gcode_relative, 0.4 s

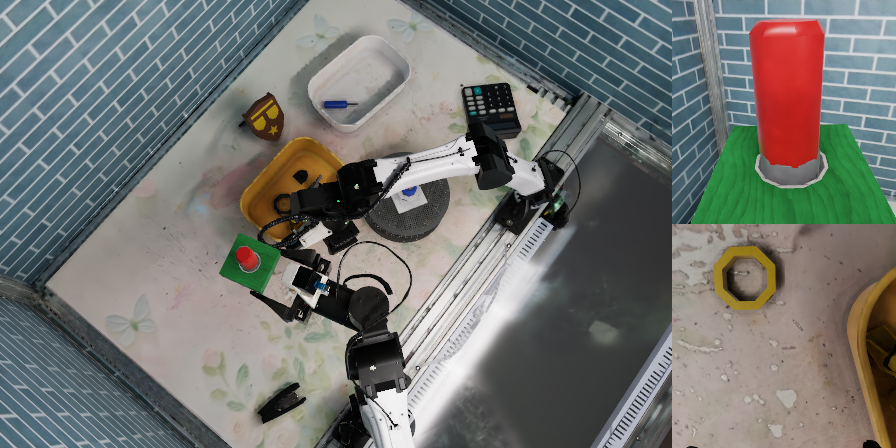R 298 96 124, 9 28 -95, 95 -31 0, 69. L 276 254 436, 97 24 0, 24 -97 2, 72. Camera 72 344 1417, 17 -21 -96, -79 -62 0

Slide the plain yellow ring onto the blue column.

T1 G91 G1 X-1.7 Y25.0 Z-20.3 A0.3 B-0.2 C1.4 S69.6
T2 G91 G1 X0.0 Y0.0 Z0.0 A0.0 B0.0 C0.0 S31.0
